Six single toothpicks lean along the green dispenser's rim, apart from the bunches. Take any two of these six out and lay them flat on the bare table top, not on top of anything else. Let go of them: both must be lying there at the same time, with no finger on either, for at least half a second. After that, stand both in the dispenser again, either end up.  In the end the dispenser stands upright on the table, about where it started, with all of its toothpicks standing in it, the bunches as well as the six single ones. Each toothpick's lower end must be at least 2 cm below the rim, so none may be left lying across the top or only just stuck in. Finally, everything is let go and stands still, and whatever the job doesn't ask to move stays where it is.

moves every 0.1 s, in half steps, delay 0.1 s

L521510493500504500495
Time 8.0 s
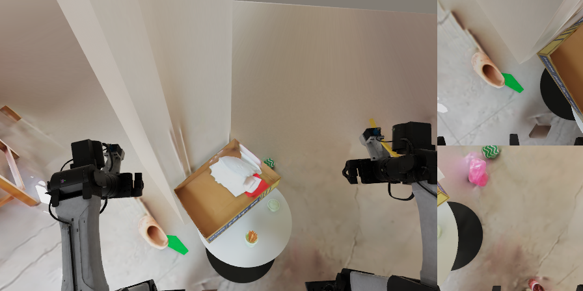C550 R606653349504584554600496500095 L431651336502588548599492511095

L544520486500508500495
L567530478503512500489
L574524474507510502492
L573522478510508502500
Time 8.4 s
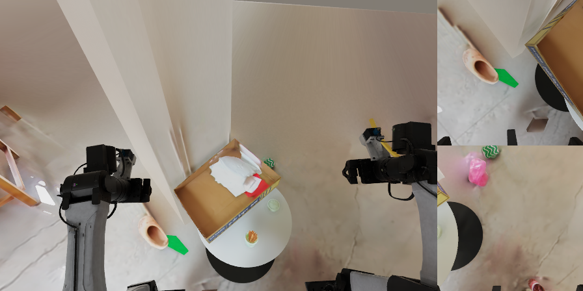C550 R606653349504584554600496500095 L439656333506589545600492503084

L568522482510506502490
L567526486508504500490
L567528486508504500495
L545516493508498500500
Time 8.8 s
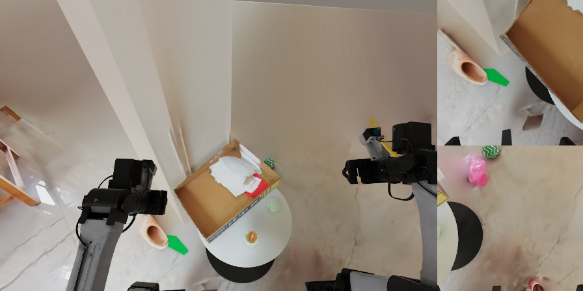C550 R606653349504584554600496500095 L453661328510588546599492493073

L544516491508498500491
L550516491510498499491
L565526485507504499495
L547516491507500499500
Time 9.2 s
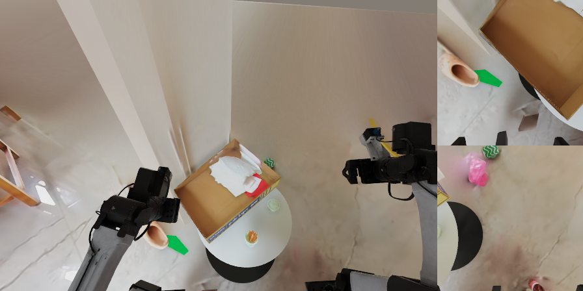C550 R606653349504584554600496500095 L463666325513588546599493486065

L544516494509498497491
L551518493510498499491
L565526485510504499495
L550518491509500497500
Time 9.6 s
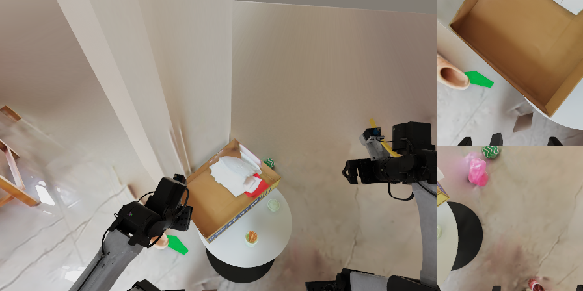C550 R606653349504584554600496500095 L472671321516587546598493480056

L547518494509496497461
L552518494509498497461
L568528488507504499480
L551524496506500500500
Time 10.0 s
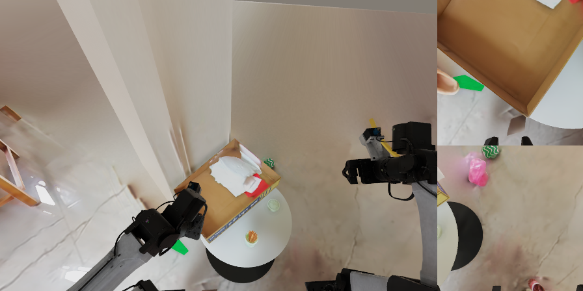C550 R606653349504584554600496500095 L482675317519586547596493474018

L550524497507498499500
L557524496509500497500
L571530488507504499500
L554524493507502499500
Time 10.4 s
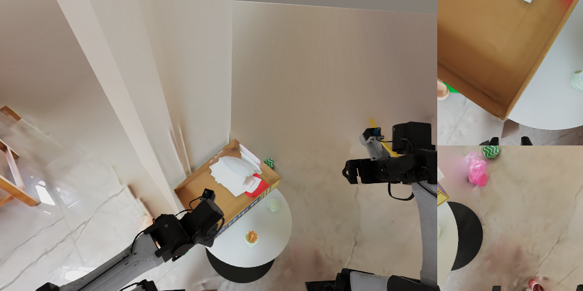C550 R606653349504584554600496500095 L492680314521586546595493469018

L554522496507500499500
L558524494509502497500
L572532489509506497500
L554526493507502499500
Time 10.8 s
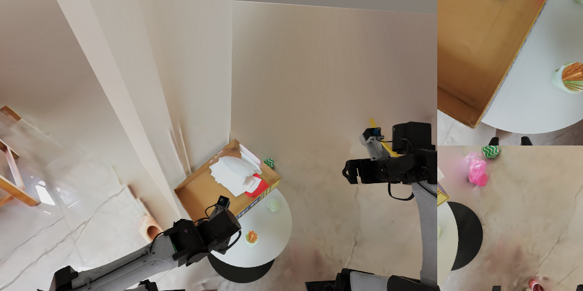C550 R606653349504584554600496500095 L502685311524586546593494463018

L552522494507502499500
L554518496509502497500
L557520493507504496500
L551516496507502496500
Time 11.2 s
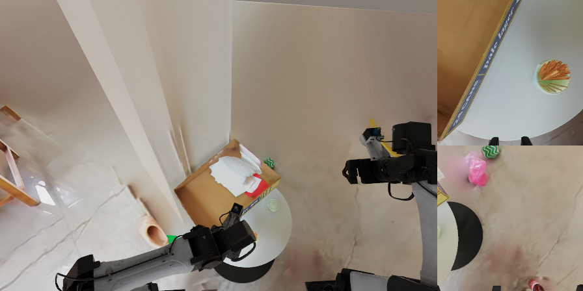C550 R606653349504584554600496500095 L511690308526585545591494458018

L537508501507500496500
L531504501506500497500
L527502502506500497500
L527502502506500497500
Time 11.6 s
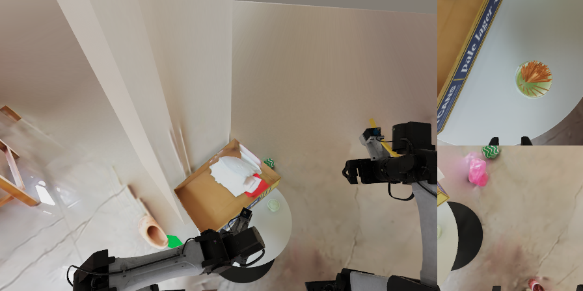C550 R606653349504584554600496500095 L516693306528585545589494455018

L525500503506498497500
L524498502507498499500
L523496503507498499500
L525492503507500496500
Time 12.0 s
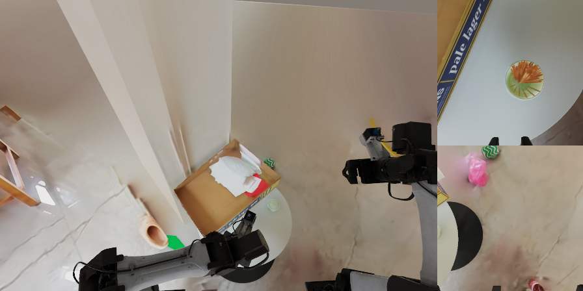C550 R606653349504584554600496500095 L519695305528585544589494454018

L522490506507498496500
L518488508506498497500
L513488507506496497500
L508488509506496497500
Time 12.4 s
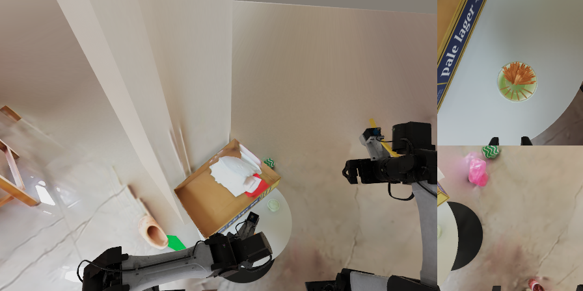C550 R606653349504584554600496500095 L521696305529585544588494453018

L507488507506496497500
L507488507506498497500
L507490507
L504494504
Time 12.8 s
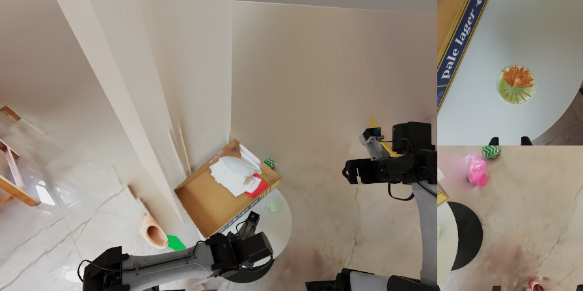C550 R606653349504584554600496500095 L522695305530584546588494454018

L503498503
hold
hold
hold
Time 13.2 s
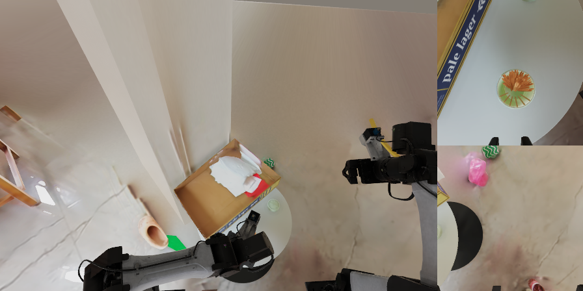C550 R606653349504584554600496500095 L522694306530583547589494454018

hold
L499502499504502496500
L497506497512504492500
L493514493520508486500
L486518491529512481500
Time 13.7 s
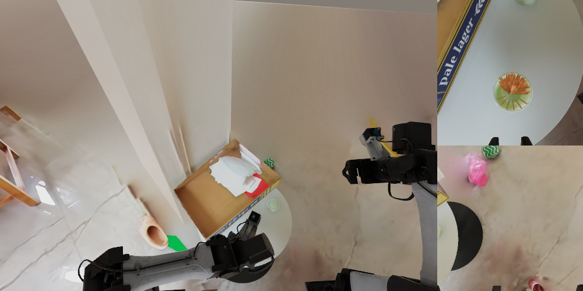C550 R606653349504584554600496500095 L523695306532581549588494453018

L492510494536516474500
L500504500539516468500
L508500503541518464500
L513500505543518461500
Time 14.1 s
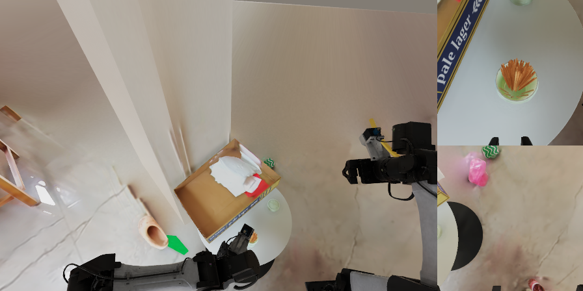C550 R606653349504584554600496500095 L519702303542571557584493446018

L517500506542516460500
L521496508539514463500
L524484511532512467500
L524482511523508475500
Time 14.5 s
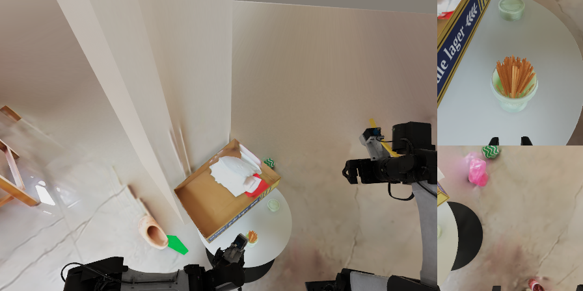C550 R606653349504584554600496500095 L518708303555554564578493438018

L521484510517506481500
L515492510513504488500
L505506509510504493500
L501510510510502496500
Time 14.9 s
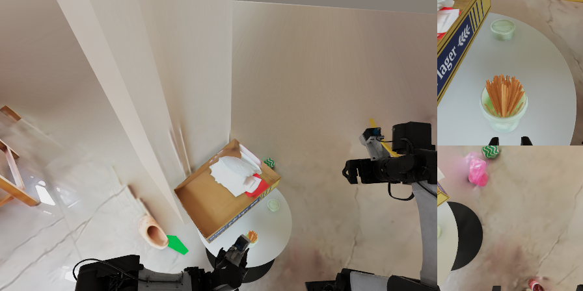C550 R606653349504584554600496500095 L522707305561544566576491436018

L500512508509502497500
L496508507507502499500
L494502506
L491498505
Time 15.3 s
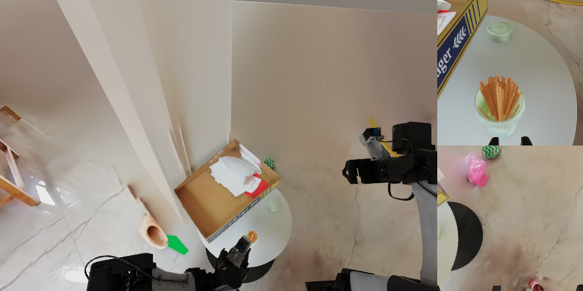C550 R606653349504584554600496500095 L524709305562541566575491435018

L490502504
L487506504
L487506504
L490506504
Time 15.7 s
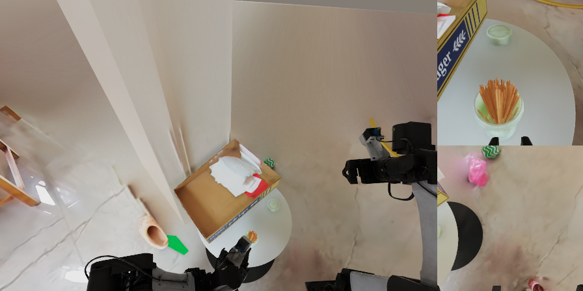C550 R606653349504584554600496500095 L524708305563540567575492435018

L494502503
hold
hold
hold
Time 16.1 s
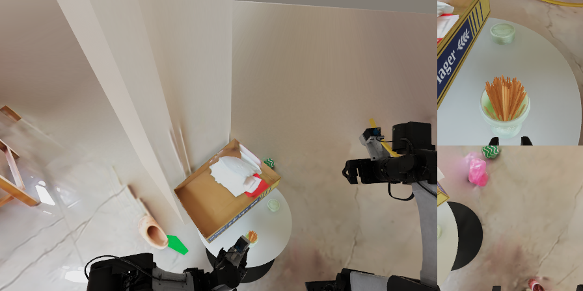C550 R606653349504584554600496500095 L522709306562540567575493435018

hold
L505500509499498499500
L511498517
L518500522497496500500
L526498519
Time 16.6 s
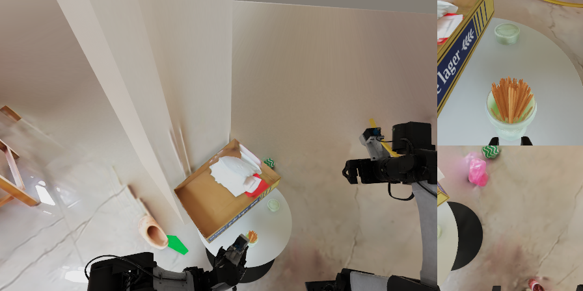C550 R606653349504584554600496500095 L522709308561541568577493436018

L529494513499498499500
L522498509
L517502506
L514502509
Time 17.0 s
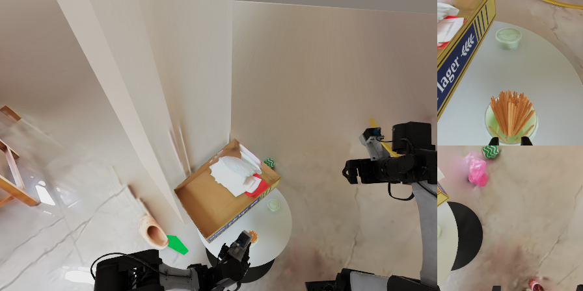C550 R606653349504584554600496500095 L524709310560540569578493437018

L515500507
L518496508500500500500
L520496506
L518496508499498499500
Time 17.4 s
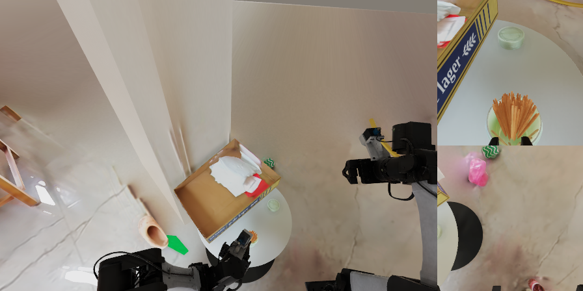C550 R606653349504584554600496500095 L525709311559541570578493438018

L514500506
L510502504
L508502503499500501495
L508502503499500501495
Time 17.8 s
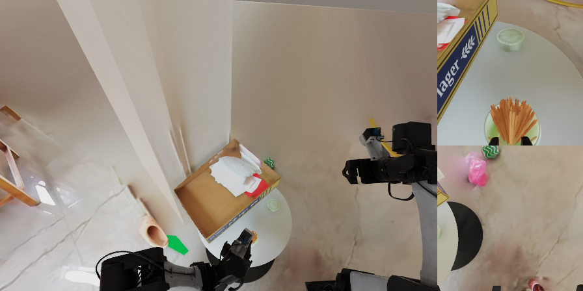C550 R606653349504584554600496500095 L526709312559541570578493438017

L510500502500500500495
L510500502500500500495
L508502500500500500495
L504502499499500501495
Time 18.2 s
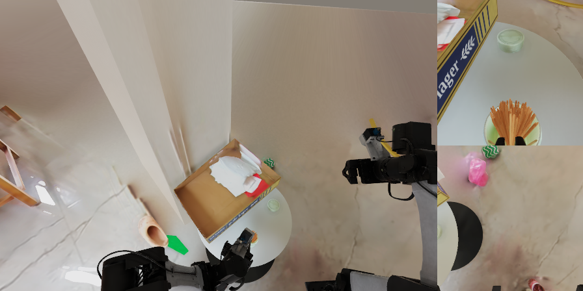C550 R606653349504584554600496500095 L526709312558541570579493439008

L501500499500500500495
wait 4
L496478498502500493509
L492454497503500486500
L485416495503500475500
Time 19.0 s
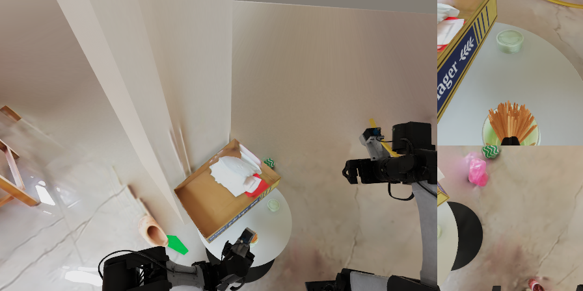C550 R606653349504584554600496500095 L527709312559540570579493439002

L478388494504500469500
L485416495488500490500
L493458496474502513500
L501500499462504536500
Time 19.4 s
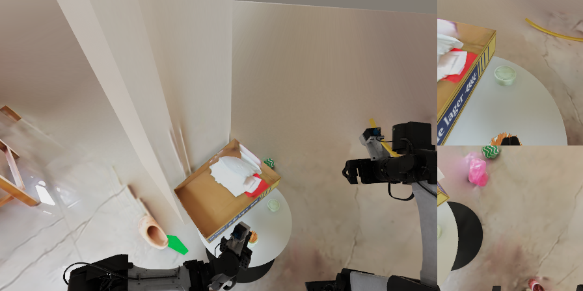C550 R606653349504584554600496500095 L526691312564530571577482439002

L497522497458506546500
L490536493455508551500
L489542488453508553500
L489546486452508554500
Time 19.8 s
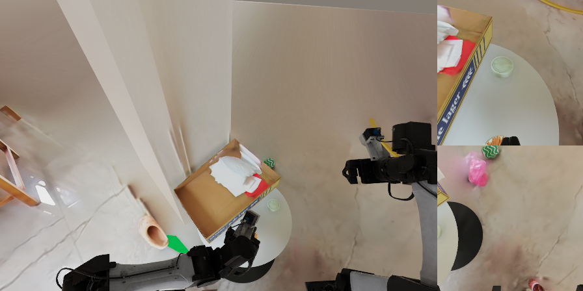C550 R606653349504584554600496500095 L530686314559551563578484440002

L485544484453508553500
L482540484452508551500
L482534484453508550500
L483532483454508547500
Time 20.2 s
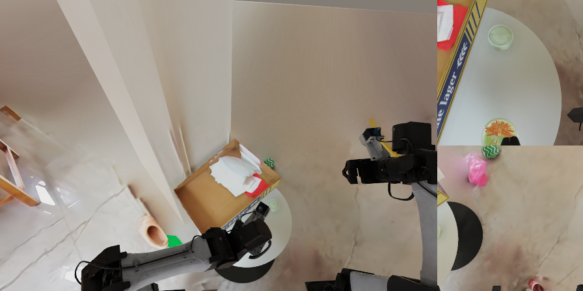C550 R606653349504584554600496500095 L532688314546574549579490440002

L481530480455510546500
L477526478459508541500
L475522480464508537500
L472518479474508528500
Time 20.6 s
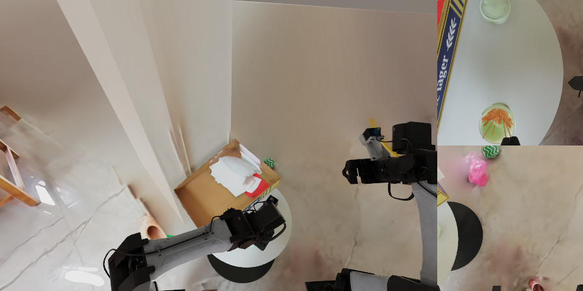C550 R606653349504584554600496500095 L533690314533589532579493439002

L472516482483506519500
L474512484490504512500
L482508490494502508500
L487506493496502507500
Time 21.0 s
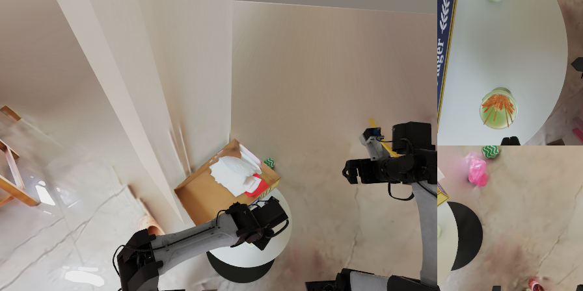C550 R606653349504584554600496500095 L531691312526593525578494438002

L489504494496502504500
L492504497
L496502498
hold
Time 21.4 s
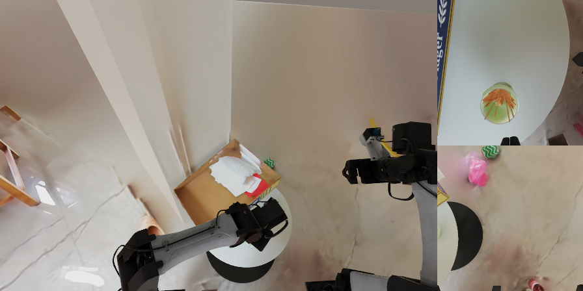C550 R606653349504584554600496500095 L530691311525594523578495437002

hold
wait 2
L514502503494504506500
L530502505490508510500
L556508507484516518500
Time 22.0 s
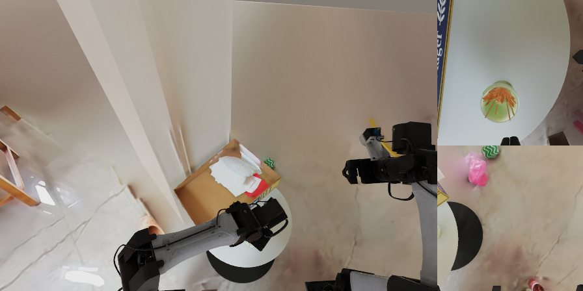C550 R606653349504584554600496500095 L531691311524595522577495437002

L566516506478522523500
L566530500475526529500
L558544494472530532500
L531538487477524531500
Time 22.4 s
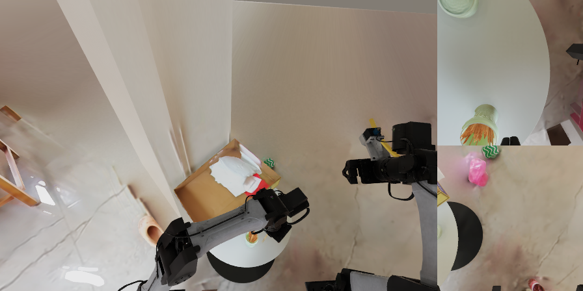C550 R606653349504584554600496500095 L545693315518598512571495430002

L513554482479522528500
L501566477482520525500
L506580480485518522500
L510592485487516521500
